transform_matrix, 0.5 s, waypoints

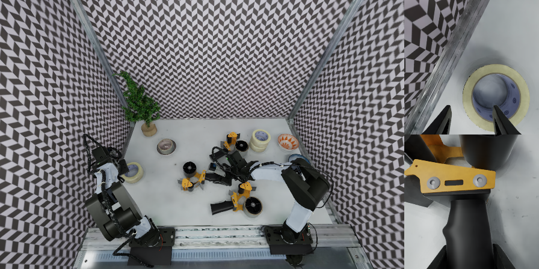R 269 6 33, 11 67 -74, 99 -16 1, 46. L 290 503 102, 43 21 -88, 45 -89 0, 47. Camera -115 77 881, 63 0 -78, -1 -100 -1
right matrix: 0.114 0.987 0.114 0.269 0.728 -0.161 0.666 0.006 0.675 0.007 -0.737 0.033; gripper: 0.046
left matrix: 0.781 0.449 0.434 0.290 0.395 -0.894 0.213 0.503 0.484 0.005 -0.875 0.102; gripper: 0.047

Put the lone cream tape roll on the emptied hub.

right matrix: 0.117 0.987 0.113 0.269 0.729 -0.163 0.665 0.006 0.674 0.005 -0.738 0.033; gripper: 0.036
left matrix: 0.787 0.441 0.432 0.290 0.389 -0.897 0.208 0.513 0.479 0.004 -0.878 0.046; gripper: 0.046
